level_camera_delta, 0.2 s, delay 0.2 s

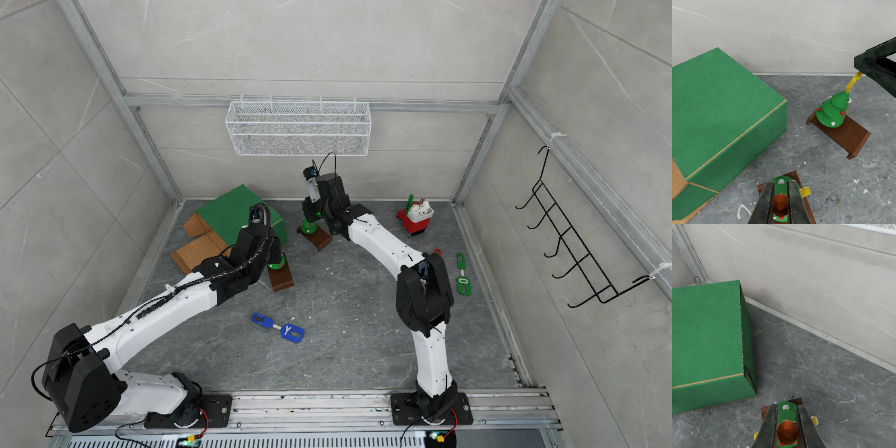R -69 644 637, -48 49 72, 84 2 54, 11. L -173 639 490, 2 49 87, 100 -3 -1, 11. Camera 876, 2 76 65, 100 -2 0

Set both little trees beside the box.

R499500500500500500489 L500500500500500500489
